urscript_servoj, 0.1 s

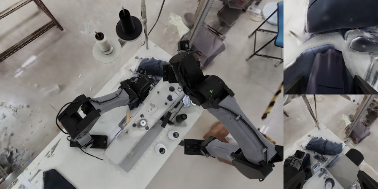R joints 41 84 93 -58 23 24, 327 -110 306, 70 10 -71, 14 -99 1, 90. L joints -46 107 59 -16 -18 -27, 324 59 21, 51 -7 -86, -25 -97 -7, 88. Camera 48 5 890, 25 4 -97, 5 -100 -2
servoj([0.7132, 1.4679, 1.6239, -1.0130, 0.4075, 0.4162]) # right
rq_move(7) # right
servoj([-0.8022, 1.8688, 1.0344, -0.2876, -0.3186, -0.4647]) # left
rq_move(11) # left

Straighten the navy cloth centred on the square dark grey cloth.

rq_move(6) # right
servoj([-0.7702, 1.8930, 1.0686, -0.2902, -0.2612, -0.3879]) # left
rq_move(10) # left
